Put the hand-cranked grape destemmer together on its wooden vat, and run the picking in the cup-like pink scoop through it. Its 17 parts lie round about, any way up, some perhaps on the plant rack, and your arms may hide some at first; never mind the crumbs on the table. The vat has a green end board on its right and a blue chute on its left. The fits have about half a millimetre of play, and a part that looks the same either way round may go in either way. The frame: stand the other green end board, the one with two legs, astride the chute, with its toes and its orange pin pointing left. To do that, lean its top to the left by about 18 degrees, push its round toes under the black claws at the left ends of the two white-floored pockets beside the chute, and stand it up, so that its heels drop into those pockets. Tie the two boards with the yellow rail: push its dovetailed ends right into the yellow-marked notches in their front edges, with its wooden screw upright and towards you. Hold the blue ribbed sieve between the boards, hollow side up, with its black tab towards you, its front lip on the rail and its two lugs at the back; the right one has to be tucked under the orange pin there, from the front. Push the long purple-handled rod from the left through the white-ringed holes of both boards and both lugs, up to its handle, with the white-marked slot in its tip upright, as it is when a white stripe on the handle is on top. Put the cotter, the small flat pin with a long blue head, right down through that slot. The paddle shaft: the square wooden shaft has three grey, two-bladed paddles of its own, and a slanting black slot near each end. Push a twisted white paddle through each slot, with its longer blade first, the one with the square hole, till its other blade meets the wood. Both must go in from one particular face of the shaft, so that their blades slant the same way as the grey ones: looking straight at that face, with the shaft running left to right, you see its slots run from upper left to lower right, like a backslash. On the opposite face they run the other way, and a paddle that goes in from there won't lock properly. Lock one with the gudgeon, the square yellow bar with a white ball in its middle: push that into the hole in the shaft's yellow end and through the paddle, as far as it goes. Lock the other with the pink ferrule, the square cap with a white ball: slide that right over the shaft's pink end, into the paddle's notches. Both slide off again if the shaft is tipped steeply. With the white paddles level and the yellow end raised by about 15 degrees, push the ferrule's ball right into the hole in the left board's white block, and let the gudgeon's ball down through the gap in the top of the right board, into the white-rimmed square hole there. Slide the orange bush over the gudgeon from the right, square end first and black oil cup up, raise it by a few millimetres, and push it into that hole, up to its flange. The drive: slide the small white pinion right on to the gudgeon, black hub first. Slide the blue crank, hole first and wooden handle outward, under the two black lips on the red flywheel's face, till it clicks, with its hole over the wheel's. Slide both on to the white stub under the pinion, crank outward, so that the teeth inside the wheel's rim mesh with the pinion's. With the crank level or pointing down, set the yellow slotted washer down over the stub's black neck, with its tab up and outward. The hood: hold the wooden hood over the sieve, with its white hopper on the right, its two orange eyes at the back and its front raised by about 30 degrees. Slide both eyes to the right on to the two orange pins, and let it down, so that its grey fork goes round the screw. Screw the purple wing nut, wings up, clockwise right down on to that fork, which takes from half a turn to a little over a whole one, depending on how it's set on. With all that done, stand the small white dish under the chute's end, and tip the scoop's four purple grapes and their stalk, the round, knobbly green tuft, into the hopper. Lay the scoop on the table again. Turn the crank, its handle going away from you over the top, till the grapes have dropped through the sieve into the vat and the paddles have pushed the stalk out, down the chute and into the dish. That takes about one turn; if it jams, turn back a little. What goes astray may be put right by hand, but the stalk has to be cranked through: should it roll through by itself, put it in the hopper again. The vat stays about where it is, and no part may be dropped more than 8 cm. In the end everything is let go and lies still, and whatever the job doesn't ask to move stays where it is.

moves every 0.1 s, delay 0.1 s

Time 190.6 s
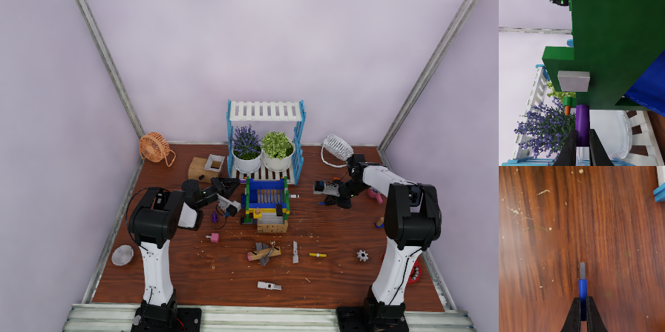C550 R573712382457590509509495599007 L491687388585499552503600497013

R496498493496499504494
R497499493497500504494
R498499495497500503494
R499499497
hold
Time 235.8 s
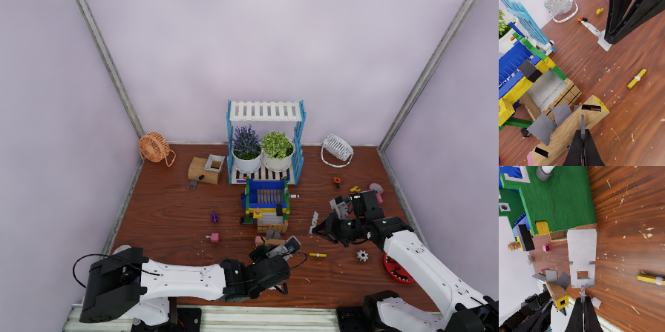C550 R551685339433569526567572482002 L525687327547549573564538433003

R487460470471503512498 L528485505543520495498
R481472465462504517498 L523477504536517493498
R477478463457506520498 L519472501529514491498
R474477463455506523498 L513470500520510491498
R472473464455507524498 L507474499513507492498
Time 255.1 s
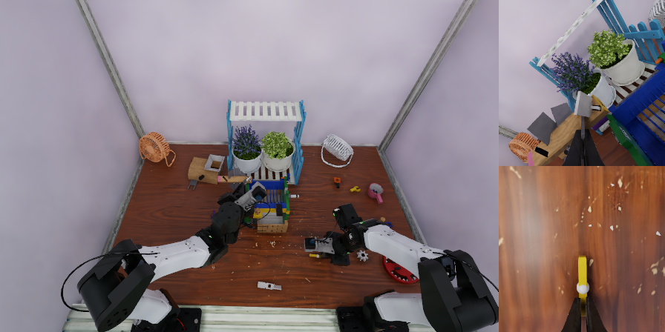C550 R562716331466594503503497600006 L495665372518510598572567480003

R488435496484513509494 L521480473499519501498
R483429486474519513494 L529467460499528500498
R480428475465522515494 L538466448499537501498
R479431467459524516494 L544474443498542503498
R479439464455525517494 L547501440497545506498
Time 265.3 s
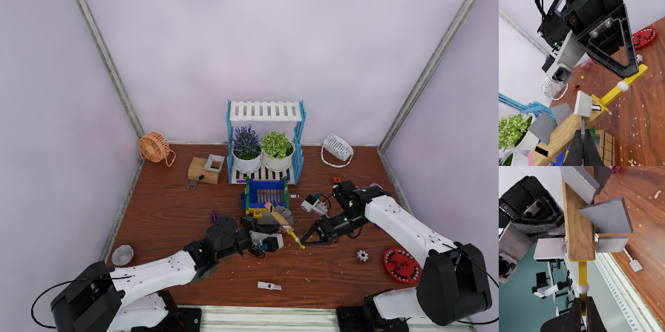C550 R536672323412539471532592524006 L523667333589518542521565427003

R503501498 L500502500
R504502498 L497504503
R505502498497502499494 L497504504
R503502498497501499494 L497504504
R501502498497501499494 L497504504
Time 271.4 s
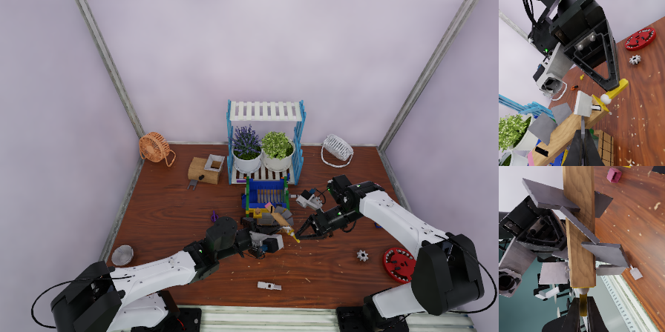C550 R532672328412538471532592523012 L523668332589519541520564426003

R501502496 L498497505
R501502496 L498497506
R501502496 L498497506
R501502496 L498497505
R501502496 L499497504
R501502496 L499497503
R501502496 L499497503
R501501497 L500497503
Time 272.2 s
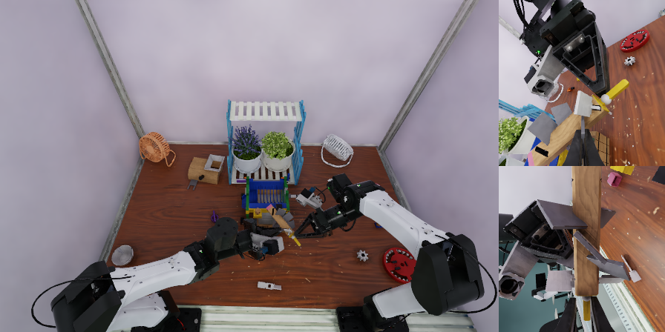C550 R532672328412538471532592524015 L523668332590520539519564426003

R501501498 L500497502
L500497502
L500497501
L500498501
hold
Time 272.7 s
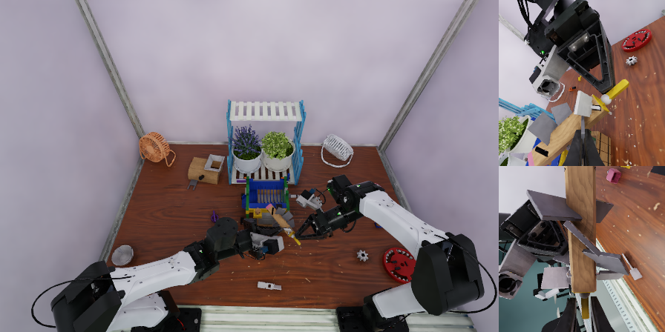C550 R533672327412538471532592522015 L523668332589519541520564426003

hold
hold
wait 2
R505497503
R511495505
R519489510503499499500
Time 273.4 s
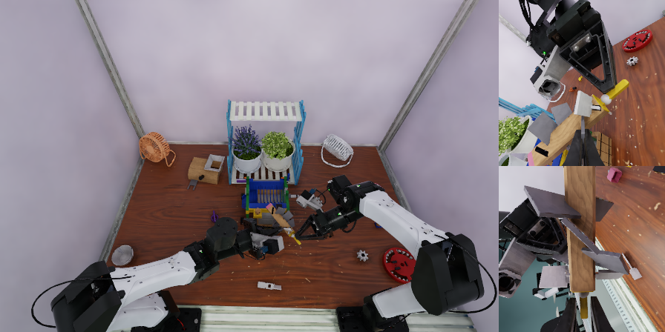C550 R533672327412538470532592523015 L523667332589519541520565426003

R524483515508498499500
R513481517521491498500
R501483515531485496500
R492485517538482494500
R489487520541482493500
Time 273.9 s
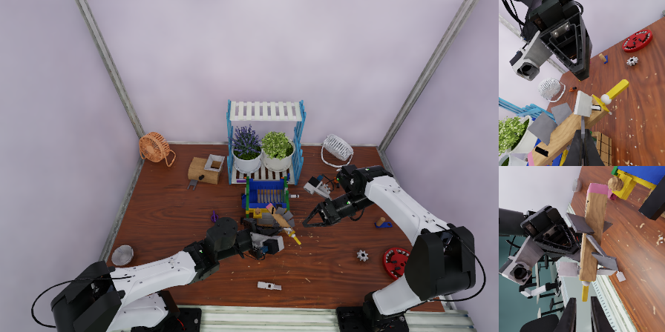C550 R537665335414543474529585543015 L523667332589519541520565426003

R489489525542483493505
R489490528544484493505
R490491530543484493500
R490491531542485493500
R493493528535489494500
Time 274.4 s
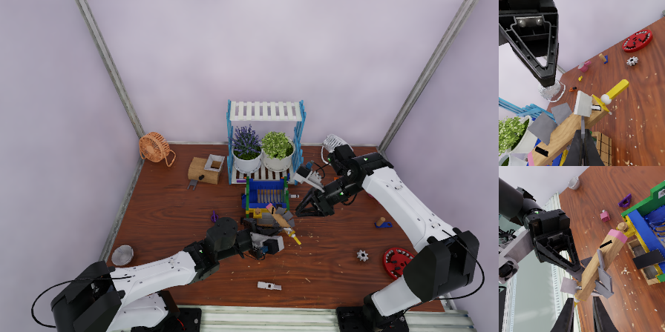C550 R532658342421559481518551584019 L523667332589519541520565426003

R495496523527492495500
R497499517518496497500
R498498513512498498500
R498497511508499498500
R499497509506500498500
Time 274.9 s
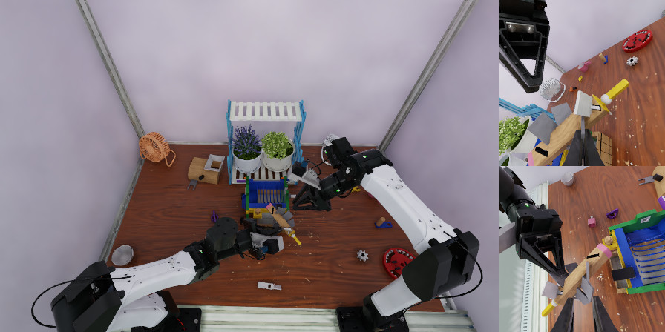C550 R530657346424564488511530595019 L523667332589519541520565426003

R498497508505500499500
R498497507505500499500
R498498506504500499500
R499498505
R500499504
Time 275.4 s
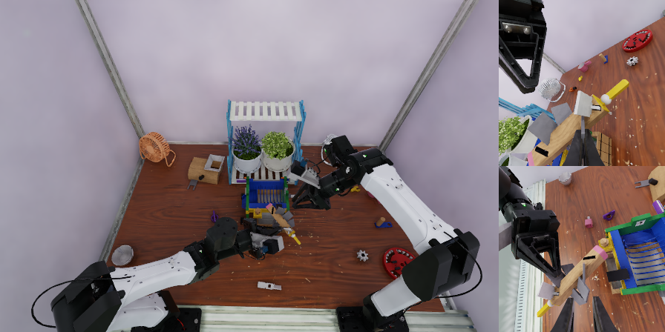C550 R530656348425566491511526596019 L523667332589519541520565426003

R500500502
hold
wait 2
R498502499
R495504498
R490510497
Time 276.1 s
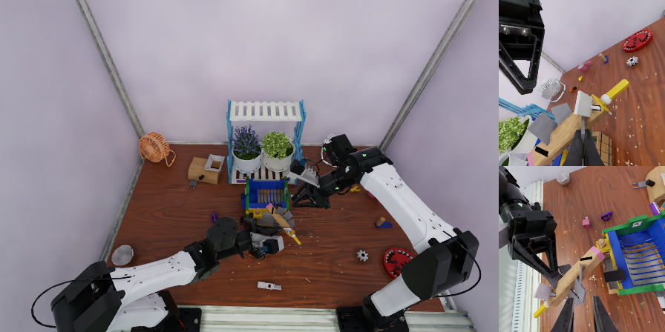C550 R530656349426566492511525596019 L523667332589519541520565426003

R487515495498501500500
R489515495497502500500
R491511497498503500500
R492507498500503501500
R493506497
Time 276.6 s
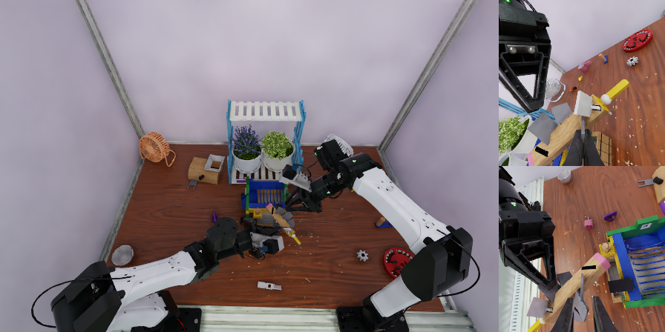C550 R525661348426566490510526596019 L523667332589519541520565426003

R496504497
R496502497
R496502497
R496502496
R497502496
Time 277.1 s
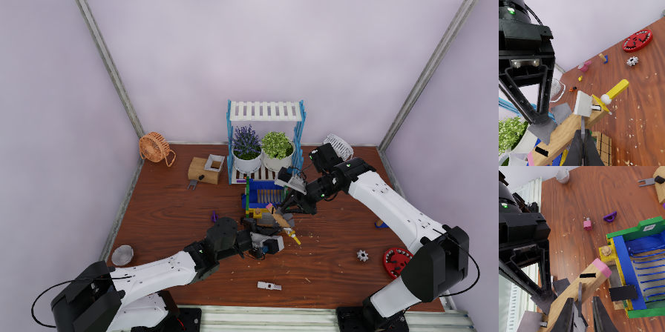C550 R522664348425566491511526596019 L523667332589519541520565426003

R498501496
R500501496
R501500496
R502499496
R502499496
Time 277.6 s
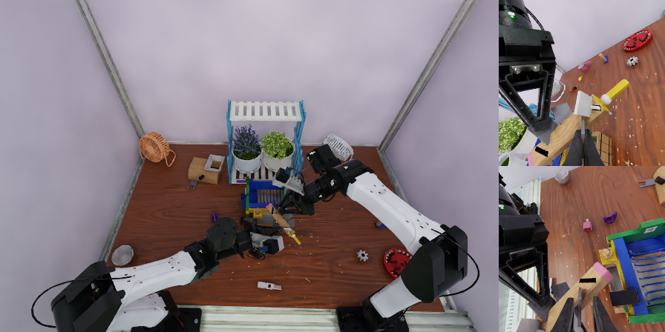C550 R521665348425566491511525596019 L523667332589519541520565426003

R502499495
R502499496
R501498498
hold
hold
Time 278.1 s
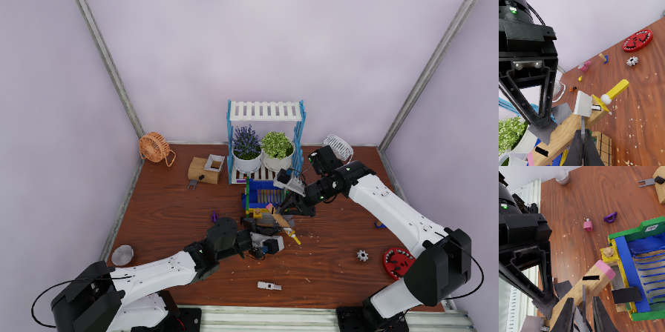C550 R522664347425566492512525596019 L523667332589519541520565426003

hold
R500501500500500500480
R500501500500500500480
R500501500500500500495
hold
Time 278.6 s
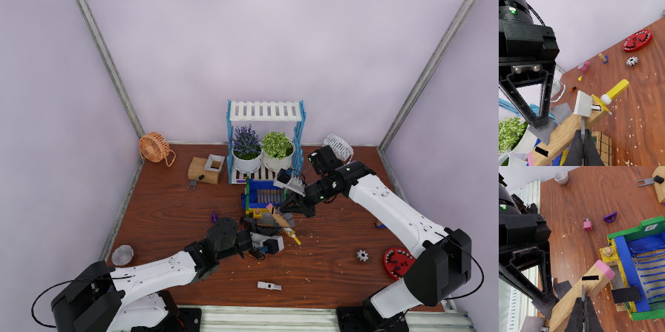C550 R522664347425566492513525596002 L523667332589519541520565426003

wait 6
L500499500500500500514
L500499500500500500508
hold
R499498500
R499498500
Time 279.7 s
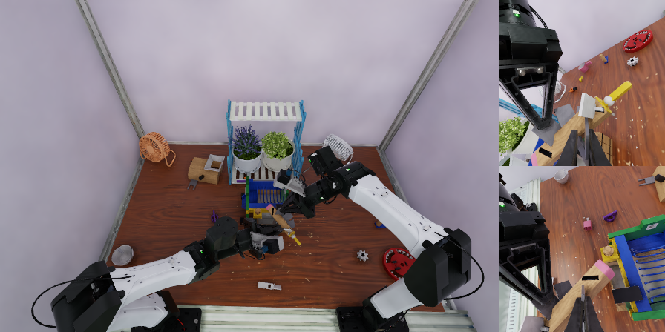C550 R522665347425566492512526596002 L523667332589519541520565427011

R499498500
R499498500
R499498500
R500498500
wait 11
L496500499
L492499499
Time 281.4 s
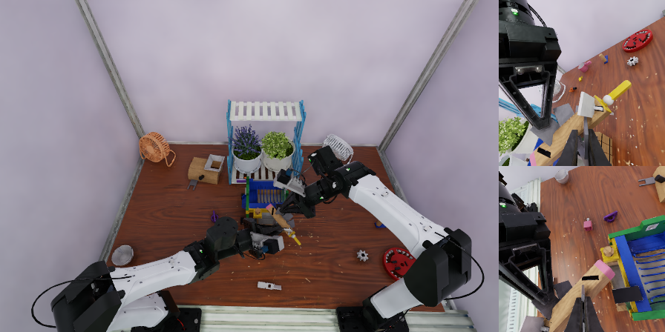C550 R522665346425566492512525596003 L523667332589519541520565427010

L486498496
L483499494
R501502499 L482501493
R501503499 L486503495
R501503499 L489504496
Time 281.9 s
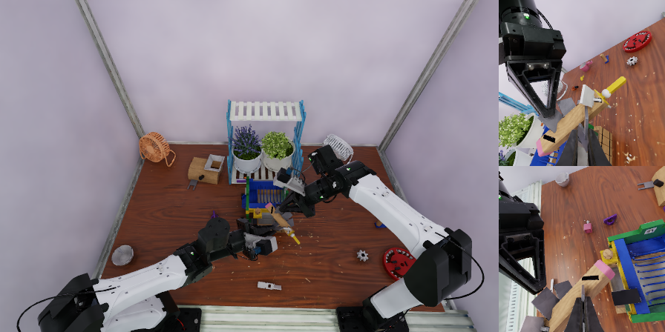C550 R521664347424565492512525596003 L519665331589518541521565427010

R501503500 L491509493
R501503500 L491513492498502503500
R501502501 L491513492498502503500
R500502500 L491513492498502503500
R500502500 L492513492498502503500
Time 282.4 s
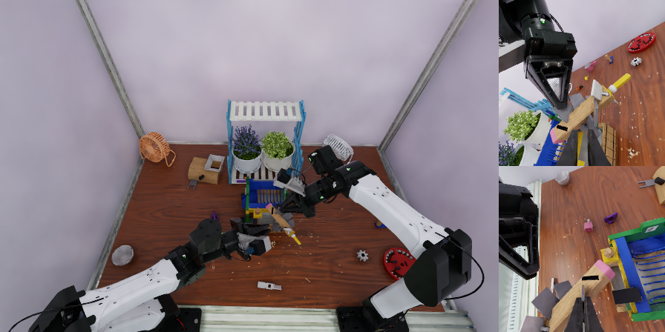C550 R522664347425566492512525596003 L514662330589515543524566428010

L495513493498502503500
L498514495498502503500
L499514496498502503500
L500514496498502503500
L500514496498502503500
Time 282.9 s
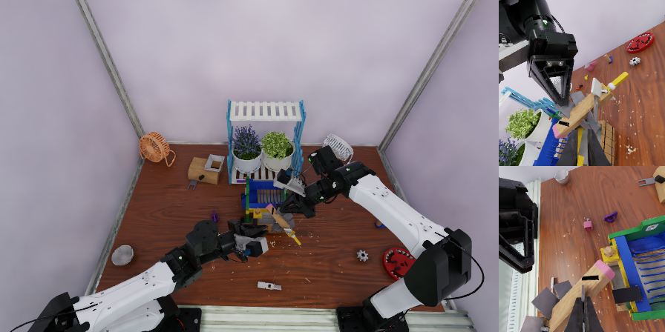C550 R522665346425566492512525596003 L513661329589515543524565428010

L500513497498502503500
L500511497498502503500
L500507498
L500505499
L500503500
